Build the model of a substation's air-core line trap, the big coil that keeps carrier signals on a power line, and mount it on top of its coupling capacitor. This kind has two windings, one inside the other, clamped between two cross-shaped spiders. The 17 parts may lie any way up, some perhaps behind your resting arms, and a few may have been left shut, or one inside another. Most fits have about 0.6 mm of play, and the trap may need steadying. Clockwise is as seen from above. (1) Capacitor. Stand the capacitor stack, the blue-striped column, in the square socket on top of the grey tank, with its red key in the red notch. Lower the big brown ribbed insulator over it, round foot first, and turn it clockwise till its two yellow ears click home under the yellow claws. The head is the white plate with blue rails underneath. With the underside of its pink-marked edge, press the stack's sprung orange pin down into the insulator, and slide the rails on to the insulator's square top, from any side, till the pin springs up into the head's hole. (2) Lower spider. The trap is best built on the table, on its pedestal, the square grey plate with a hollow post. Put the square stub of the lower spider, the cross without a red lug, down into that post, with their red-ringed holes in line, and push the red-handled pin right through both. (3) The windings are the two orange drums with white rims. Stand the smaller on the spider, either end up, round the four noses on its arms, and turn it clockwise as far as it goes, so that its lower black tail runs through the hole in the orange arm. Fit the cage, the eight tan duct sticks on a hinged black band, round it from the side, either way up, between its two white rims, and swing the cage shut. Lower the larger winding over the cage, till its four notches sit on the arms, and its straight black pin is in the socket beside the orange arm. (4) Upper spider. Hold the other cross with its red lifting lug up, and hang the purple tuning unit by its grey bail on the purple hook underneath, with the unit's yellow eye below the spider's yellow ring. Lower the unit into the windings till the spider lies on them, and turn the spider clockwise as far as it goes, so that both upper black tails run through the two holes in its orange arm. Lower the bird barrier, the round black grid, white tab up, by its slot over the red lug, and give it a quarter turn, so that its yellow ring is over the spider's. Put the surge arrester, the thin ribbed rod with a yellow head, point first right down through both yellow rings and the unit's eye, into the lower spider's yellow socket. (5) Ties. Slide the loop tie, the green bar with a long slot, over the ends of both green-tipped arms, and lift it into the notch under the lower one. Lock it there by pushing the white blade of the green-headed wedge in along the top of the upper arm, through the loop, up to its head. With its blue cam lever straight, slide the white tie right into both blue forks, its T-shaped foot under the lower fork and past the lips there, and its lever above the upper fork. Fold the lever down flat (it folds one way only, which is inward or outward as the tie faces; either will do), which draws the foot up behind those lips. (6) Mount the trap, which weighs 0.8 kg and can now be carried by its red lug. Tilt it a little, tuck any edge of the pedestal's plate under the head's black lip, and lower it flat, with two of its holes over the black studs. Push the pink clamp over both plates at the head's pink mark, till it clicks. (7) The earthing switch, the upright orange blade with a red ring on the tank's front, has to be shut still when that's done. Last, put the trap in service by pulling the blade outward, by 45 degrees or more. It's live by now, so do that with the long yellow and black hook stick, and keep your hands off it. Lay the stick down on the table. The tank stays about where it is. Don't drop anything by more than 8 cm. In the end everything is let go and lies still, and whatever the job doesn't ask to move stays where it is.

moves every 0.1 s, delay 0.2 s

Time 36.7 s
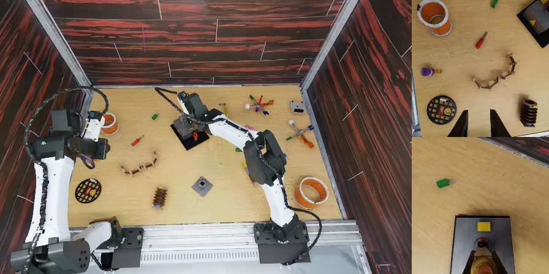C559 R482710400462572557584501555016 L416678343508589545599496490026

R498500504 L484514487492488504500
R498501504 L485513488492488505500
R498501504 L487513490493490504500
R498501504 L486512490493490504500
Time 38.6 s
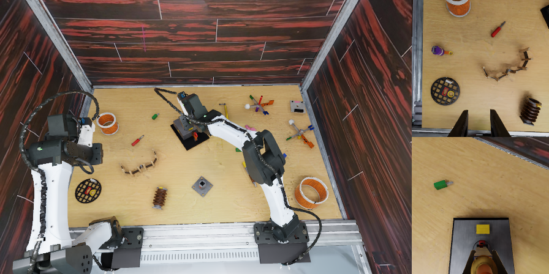C559 R482710400463571559584500554016 L411679337499592540600498508026

R500498501 L495509499496498502500
L495508499496498502500
L495509499496498502500
L495508499496498502500
L495508499496498502500
L495509499496498502500
L495508499496498502500
L495508499496498502500
L495508499496498502500
L495508499496498502500
L495508499496498502500
L495508499497498502500
L497507499497498502500
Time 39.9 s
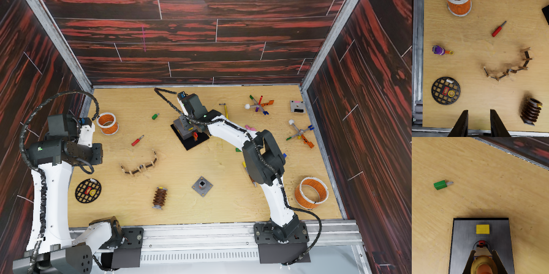C559 R482710400463571559584500554016 L411679337498592539600499509026

L498504499
L499502501
hold
hold
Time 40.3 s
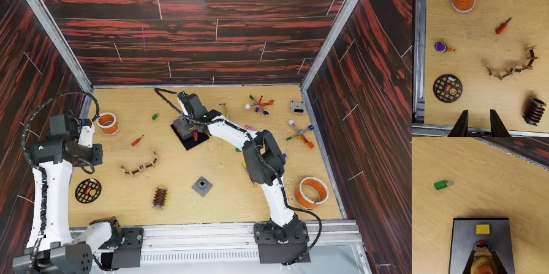C559 R482710400463571559584500554016 L410681336496593537599500511026

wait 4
R501501501
R502501502
R502502501
R500504500
R500505499
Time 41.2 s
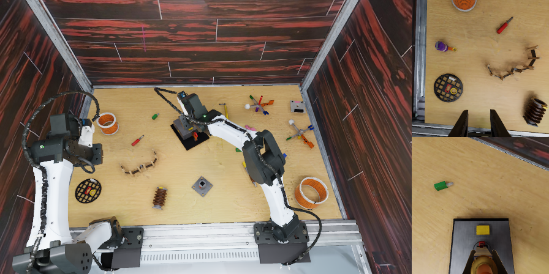C559 R482710401462571559584500554016 L410681337495593536599501511026

R500507499
R501509499
R501510498
R501511497
